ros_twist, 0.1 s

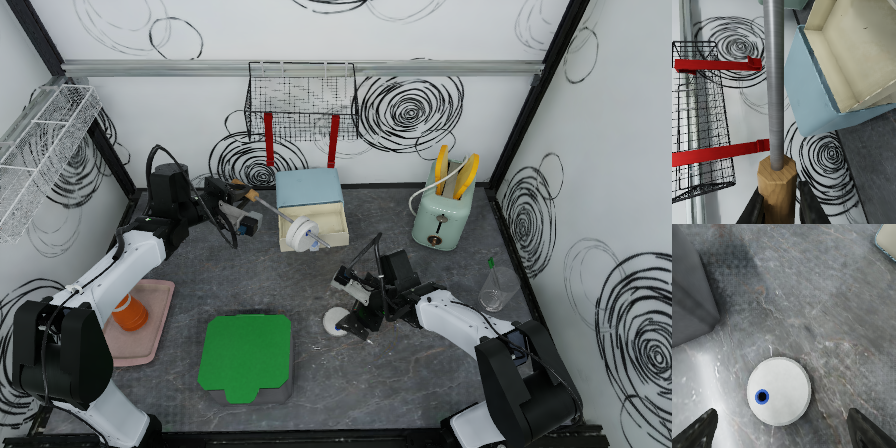R 284 -96 79, 27 63 -73, 91 -42 -4, 89. L 476 135 267, 69 -63 -34, -25 24 -94, 22. Camera -132 -48 895, 63 -2 -77, -2 -100 1

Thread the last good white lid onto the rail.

right_twist: {linear: {x: 0.001, y: 0.000, z: -0.023}, angular: {x: -0.15, y: -0.03, z: 0.14}}
right_gripper: {position: 0.090}
left_twist: {linear: {x: 0.000, y: 0.000, z: 0.000}, angular: {x: 0.00, y: 0.00, z: 0.00}}
left_gripper: {position: 0.000}
